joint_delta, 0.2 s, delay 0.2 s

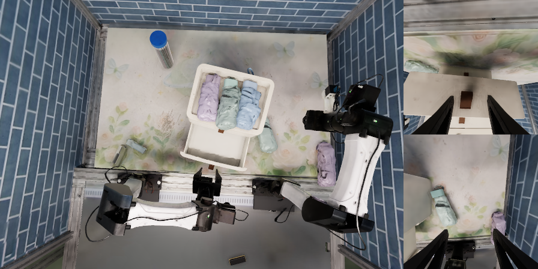R joints -15 83 85 -80 0 -14, 273 -380 222, 21 -4 -98, -4 -100 4, 74. L joints -99 96 70 -63 -42 83, 67 -2 133, 66 -10 -75, 6 100 -7, 56. Camera 124 24 926, 11 1 -99, 5 -100 -1

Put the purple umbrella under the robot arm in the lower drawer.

R396477408528533366508 L499504500502504498501
